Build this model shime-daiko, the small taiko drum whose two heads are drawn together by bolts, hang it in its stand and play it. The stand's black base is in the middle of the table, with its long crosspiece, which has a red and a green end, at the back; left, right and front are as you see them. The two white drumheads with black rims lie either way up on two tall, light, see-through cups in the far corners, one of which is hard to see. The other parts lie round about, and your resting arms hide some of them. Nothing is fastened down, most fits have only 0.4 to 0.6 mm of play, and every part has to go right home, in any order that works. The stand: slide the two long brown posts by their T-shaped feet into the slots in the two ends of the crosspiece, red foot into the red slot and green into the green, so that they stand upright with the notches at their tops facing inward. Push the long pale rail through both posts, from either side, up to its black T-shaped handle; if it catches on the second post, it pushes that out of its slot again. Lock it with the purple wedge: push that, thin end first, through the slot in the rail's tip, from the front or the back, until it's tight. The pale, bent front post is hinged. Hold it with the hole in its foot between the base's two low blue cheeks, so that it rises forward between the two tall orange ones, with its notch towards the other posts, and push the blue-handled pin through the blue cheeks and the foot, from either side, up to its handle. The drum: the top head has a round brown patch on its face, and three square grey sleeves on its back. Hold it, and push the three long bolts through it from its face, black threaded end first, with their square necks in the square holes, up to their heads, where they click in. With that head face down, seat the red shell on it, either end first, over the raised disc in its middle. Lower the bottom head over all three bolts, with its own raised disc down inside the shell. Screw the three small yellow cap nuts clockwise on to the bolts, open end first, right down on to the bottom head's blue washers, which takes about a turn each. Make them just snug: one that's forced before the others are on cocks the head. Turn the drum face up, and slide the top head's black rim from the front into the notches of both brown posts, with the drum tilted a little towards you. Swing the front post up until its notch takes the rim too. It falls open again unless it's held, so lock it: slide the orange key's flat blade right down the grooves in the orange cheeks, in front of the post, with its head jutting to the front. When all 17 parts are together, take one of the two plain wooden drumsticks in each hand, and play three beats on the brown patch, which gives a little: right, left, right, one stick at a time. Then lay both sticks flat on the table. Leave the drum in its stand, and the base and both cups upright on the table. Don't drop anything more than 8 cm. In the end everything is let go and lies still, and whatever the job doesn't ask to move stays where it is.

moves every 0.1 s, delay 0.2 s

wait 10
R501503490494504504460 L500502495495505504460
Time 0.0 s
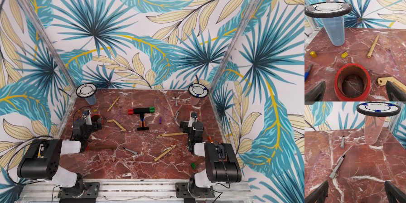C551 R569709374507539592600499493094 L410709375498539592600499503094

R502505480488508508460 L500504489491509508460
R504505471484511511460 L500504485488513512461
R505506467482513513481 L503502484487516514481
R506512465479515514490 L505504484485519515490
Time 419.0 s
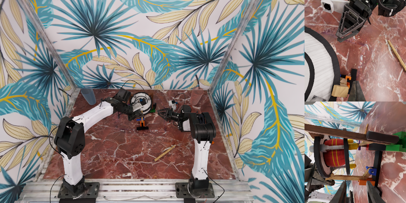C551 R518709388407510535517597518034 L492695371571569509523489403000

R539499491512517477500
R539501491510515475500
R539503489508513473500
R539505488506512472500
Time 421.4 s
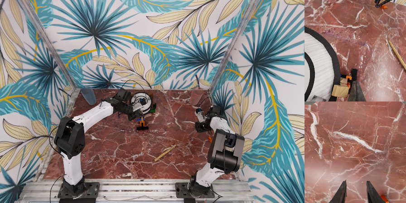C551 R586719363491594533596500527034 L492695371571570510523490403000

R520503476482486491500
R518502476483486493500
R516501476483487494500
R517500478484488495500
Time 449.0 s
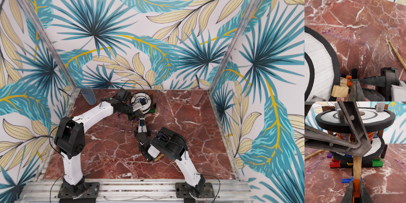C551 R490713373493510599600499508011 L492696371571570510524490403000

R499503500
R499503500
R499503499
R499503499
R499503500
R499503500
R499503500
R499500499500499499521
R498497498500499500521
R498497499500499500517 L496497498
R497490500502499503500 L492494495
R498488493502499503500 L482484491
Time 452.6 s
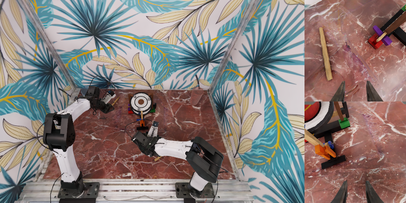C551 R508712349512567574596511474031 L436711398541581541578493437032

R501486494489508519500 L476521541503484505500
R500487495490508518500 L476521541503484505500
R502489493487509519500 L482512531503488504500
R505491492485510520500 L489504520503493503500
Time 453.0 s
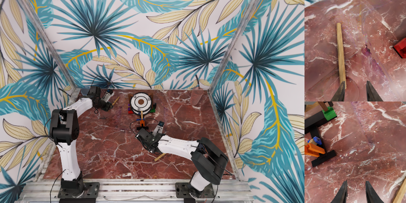C551 R513714345513578561592513464031 L430720408531583546586496449032

R506492491484511521500 L494497512503496502500
R506492490483511521500 L496494511503497502500
R504493490483510521500 L497494510503498502500
R503494490482510521500 L497495510503498502500
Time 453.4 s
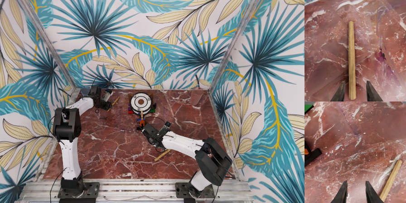C551 R520716342512589544586513450031 L427723412527584548589497455032

R502494490483510521500 L498497507
R502493490483509521500 L499500504
R502494491483509521500 L500502501
R502494491483509521500
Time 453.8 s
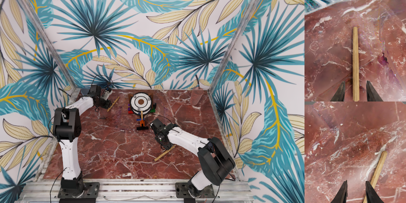C551 R527720337506598521576509436031 L426721414525583551590500456032

R501495492484507519500
R498496493486505517500
R496496494489503515500
R493493498494501513500
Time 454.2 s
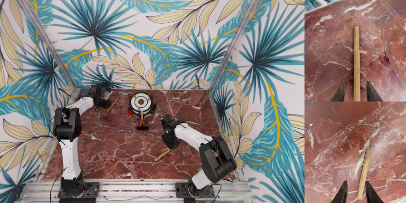C551 R532721333494600500565504424031 L426722415524583550590500457032

R493492501496501512500
R494492502497501511500
R495493503497502510500
R496494503497502510500
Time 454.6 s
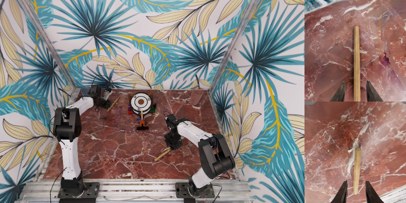C551 R534723331487598489561499421031 L426722415524583551590500457032

R496494503497502510500
R496493503498501509500
R494492505501500508500
R492491506503499507500
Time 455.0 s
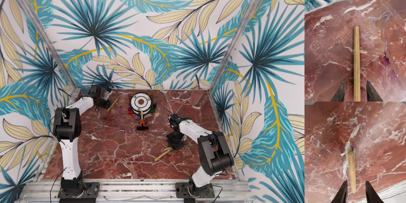C551 R536724329482597482558495418031 L426722415524583551590500457032

R491491507504499507500
R491491507504499506500
R492491508504499506500
R493491508504500505500
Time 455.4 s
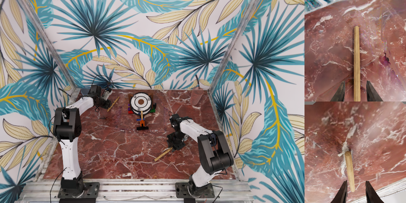C551 R536724329480596480558495419031 L426722415524583551590500457032

R495493506504500504500
R497495504503500502500
R498496503
R499499502
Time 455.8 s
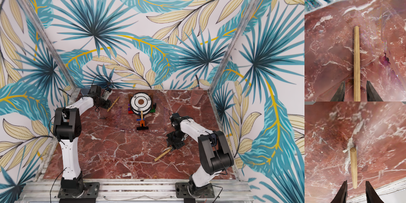C551 R535722330477595481558498419031 L426722415524583551590500457032

R499500502
hold
hold
hold
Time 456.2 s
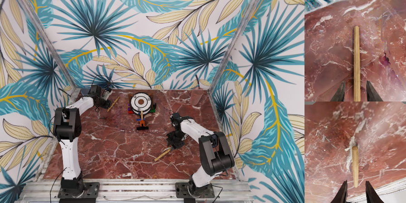C551 R534722330476595482558500419031 L426722415524583551590500457032

hold
hold
R494502496504500494500 L501504501504500498496
R488505491509500488500 L502509502508500496500
R483508487512501482500 L503515501510500494500
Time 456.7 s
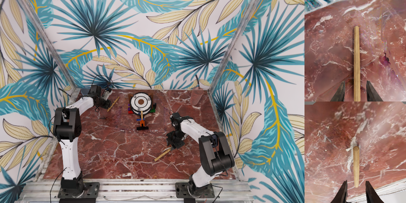C551 R534722331476596483558500419031 L426722415524583551590500457032

R486512485513504479500 L504514501512500493500
R490514489514507477500 L505506507511500494500
R492515491516508476500 L505503511510501496500
R494513493517508477500 L504503512507500497500
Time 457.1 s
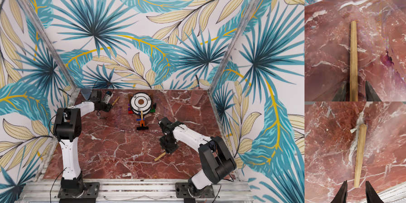C551 R525722325489599493563502423031 L427729414527579556590499457029

R498513494516508478500 L503511507503500498500
R503513497513509480500 L503516502
R508514502510508485500 L502513500
R510513507507507490500 L502507500
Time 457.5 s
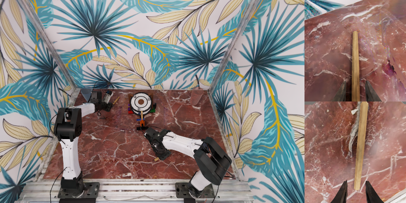C551 R519725321506600506563501423031 L428729417529573561590501457029

R510512508505505493500 L501503500
R510513506504504494500 L501503500
R511515504503502494500 L501503499
R512517503502502494500 L501504499
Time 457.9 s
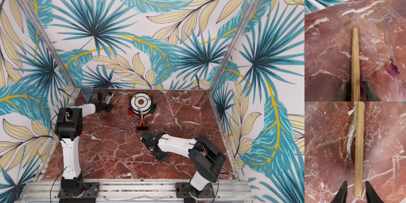C551 R519727321512599511560501420031 L428731417529574561590500457029

R512516502501502493500 L501504499
R512513501501502494500 L501504498
R512510501501501494500 L501504498
R512508501501501494500 L500503498
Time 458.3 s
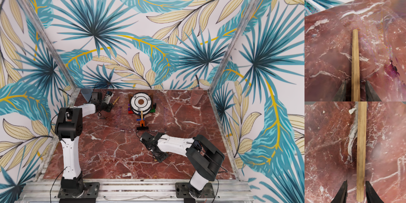C551 R518730322512599512559502420031 L428730418530573562590500457029

R512508501501501494500 L500503498
R513508500501501494500 L500503498
R511507500501501494500 L500503498
R508504500501501496500 L500502498
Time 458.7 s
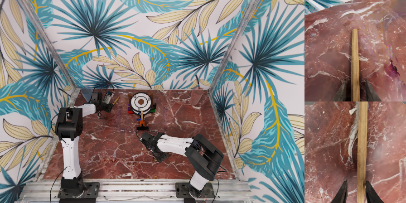C551 R519730322513598512559502420031 L428731418530573561590500457029

R504501501 L500502498
L500502498
hold
hold
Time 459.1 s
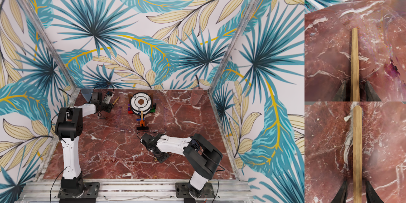C551 R521732322518598513559500419031 L428731417530573561590500457029

hold
hold
R499500499499500500469 L500499501500500500470
R499500499499500500469 L500499501500500500470
R499500499500500500488 L500499500500500500489
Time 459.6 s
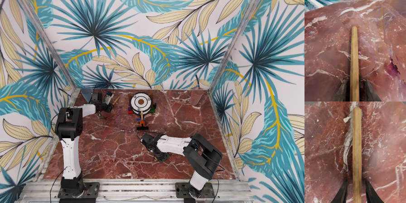C551 R522732322518598513559500419022 L428732417530573561590499457020

R499500499500500500489 L500499501500500500488
R499500499499500500489 L500499500500500500488
R500500500499500500488
hold
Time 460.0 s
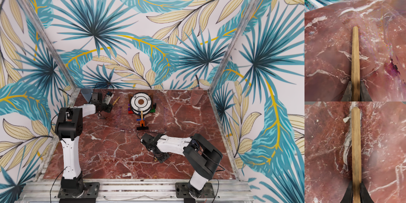C551 R522732322518598513558500419012 L428732417530573561590499457012

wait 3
R499479499 L500479500
R499459499 L499460500
R495445506502494507490 L499439492501505504490
R493438511504489513490 L499419484503510507490
R498458506502489510490 L500426489506510507490
R496461506501486511490 L501424486506512508490
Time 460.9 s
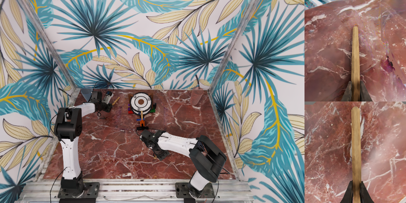C551 R520721324515598515559503419012 L428727415530576558589499455012

R492460508501483513490 L501431480504514510490
R488448514503480518490 L501428471502517512490
R483439517506478521490 L502418468503519512490
R485456510504482516490 L502434476504515509490
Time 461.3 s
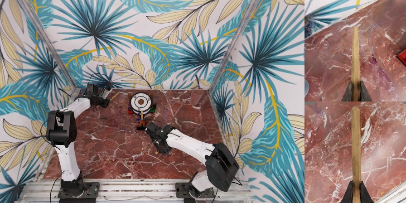C551 R521709327503599517566511426012 L428708411530576557584507446012

R484459509504481516490 L503436473503515509490
R484457510504480517490 L504441468501515510490
R480446518506478521490 L508434462501517512490
R476439522508476523490 L512423458503518512490
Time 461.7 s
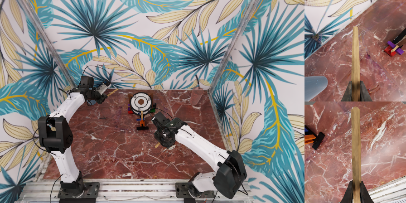C551 R519696331486597519573522436012 L429690406531577556574517435012

R478455514507480518490 L512439465503514509490
R477467513506481516490 L520458465501513509490
R476476514504482514490 L525477465499511509490
R473472521505482516490 L532482465499511510490
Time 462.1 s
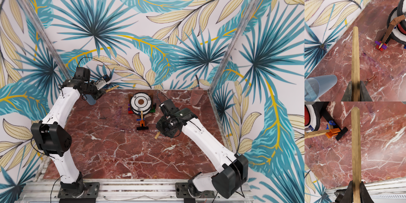C551 R516682338468592521577538448012 L432671399533578554562525426012

R471470527507483518490 L535481468502511511490
R469472528508483519490 L534479471505510510490
R467475528508482519490 L533482474506510510490
R472479522508485516490 L520486481505506508490
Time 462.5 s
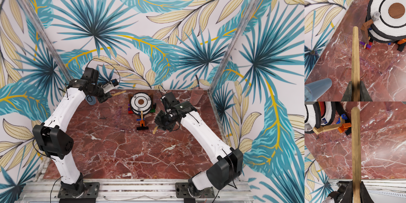C551 R512677344457589516578546457012 L444671390533582546550526417012

R471478524510485517490 L519493481504506508490
R470478525510486518490 L520497481503506509490
R469478529511486519490 L523497480503506509490
R471479527511487517490 L523494482504506508490
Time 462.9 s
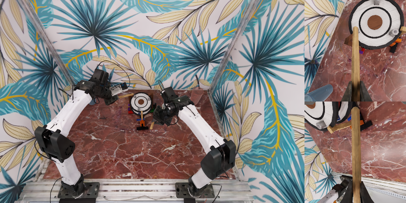C551 R507676350447584510577553465012 L455669386533583546540531414012

R473479524511487516490 L509494487503503506490
R475477522511488516490 L497493493503500504490
R476478521510489515490 L492493495502499503490
R479479518509490514490 L492493496502499503490
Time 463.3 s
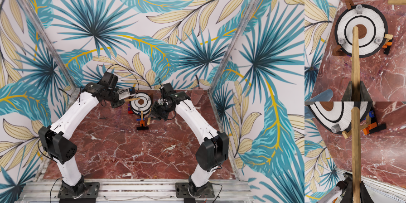C551 R502676357438578507574561472012 L464670381532584544532534412012

R480480515509491513490 L492492496502499503490
R482480513509492513490 L493492496502499502490
R483480513509492512490 L494492495
R483480514509492512490 L495492496
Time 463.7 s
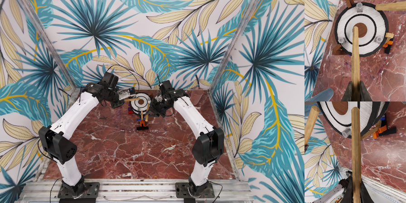C551 R498675361433574505572566477012 L464670381531584545532535412012

R483480514509492512490 L497496497
R486482510509493511490
R487482507509494510490 L499503500
R489481506508495509490 L500503500
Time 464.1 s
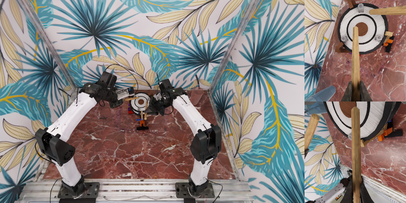C551 R497675364430572504570569480012 L462667380530583547532537413012

R489482506508496508490 L500502501
R490482506508496508490 L500502501
R490483506508496508490 L500502501
R491484505507496507490 L500502501
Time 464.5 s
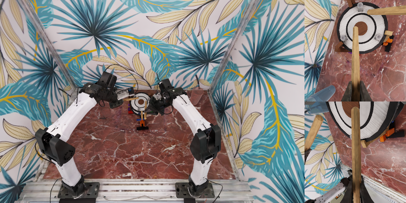C551 R496674364429571503569570481012 L462668380530583546532537413012

R493487504506497505490 L500502501
R496490502504498503490 L500502501
R498496501
hold
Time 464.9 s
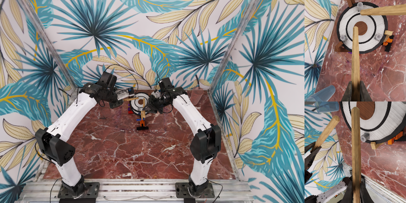C551 R494671365425566505565575487012 L462668380530584546532537413012

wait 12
R499503500
R498506500499500499490
R498507501
R497509502498500499490
R496512503
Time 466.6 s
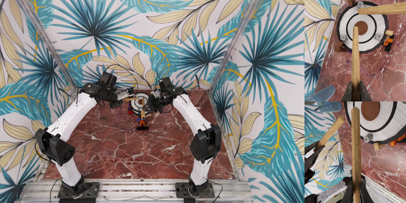C551 R493670366425565505565575489012 L462668380530583546532537413012

R496513503
R495513503
R495514503498499499490
R495514503
R494517503497499499490
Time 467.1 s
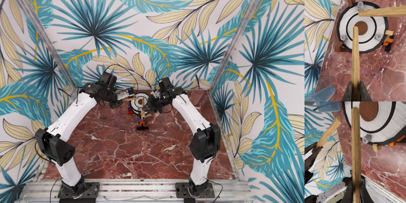C551 R493671366425566505565575488012 L462668380530583546532537413012

R494515503
R494512503
R494512503499499499490
R494514503
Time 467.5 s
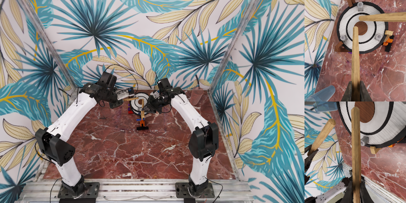C551 R493674367425566503566574487012 L462668380530583546532537413012

R494514502498499499490
R494513503
R494514503
R494513503499499499490
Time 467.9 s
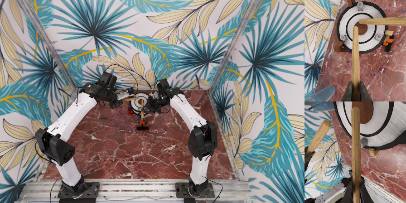C551 R492676367426567502566574486012 L462668380530583546532537413012

R495514502498500499490
R496516502497500498490
R497515502497500499490
R497516502496500498490
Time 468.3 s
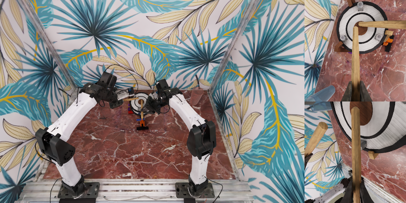C551 R491678368426567501566573486012 L462668380530584546532537413012

R497517502496500498490
R497515502497500498490
R498517501496501498490
R498520501495501497490
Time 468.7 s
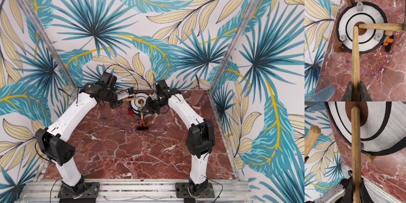C551 R491680369426568500567573485012 L462668380530584546532537413012

R498522501495501497490
R498524501494501497490
R498527501493501496490
R499529501493501496490
R500500500500500500490
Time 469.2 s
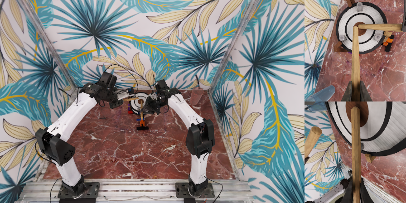C551 R490680369426567500566573485012 L462668380530584546532537413012

R500500500
hold
hold
R505491497501501500490
